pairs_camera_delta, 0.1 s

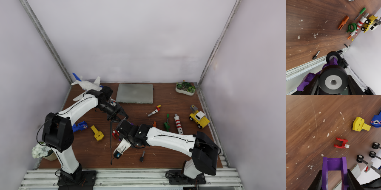R -106 250 780, -44 33 84, -74 -66 -13, 36. L -114 144 823, 73 57 38, 66 -72 -20, 47. Camera 896, 1 -63 -78

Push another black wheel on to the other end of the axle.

R: position x=+0 y=+0 z=+0 rotation rx=+0.0 ry=-0.1 rz=+0.0 grip=-14 | L: position x=+1 y=+2 z=-1 rotation rx=-1.0 ry=+0.6 rz=+0.1 grip=-13
